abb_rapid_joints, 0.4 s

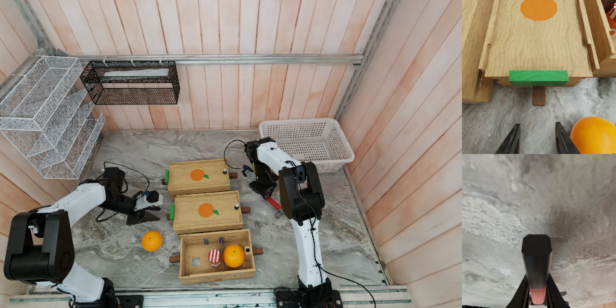R joints 18 129 103 -78 7 -22, 361 -214 32, -21 -19 -96, 66 -75 1, 17. L joints 1 91 54 -49 45 86, 271 189 80, 4 -71 -71, -100 -7 1, 34. Camera -119 -62 882, 63 -1 -77, -2 -100 0
T_ROB_R: MoveAbsJ [17.7,129.4,103.0,-78.5,7.3,-22.5], vmax, fine, tool0;
T_ROB_R: g_MoveTo 16.9;
T_ROB_L: MoveAbsJ [0.9,91.5,54.0,-49.2,45.4,85.7], vmax, fine, tool0;
T_ROB_L: g_MoveTo 33.5;

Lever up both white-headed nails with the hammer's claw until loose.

T_ROB_R: MoveAbsJ [17.7,131.0,100.8,-75.7,7.4,-22.5], vmax, fine, tool0;
T_ROB_R: g_MoveTo 0.0;
T_ROB_L: g_MoveTo 34.4;
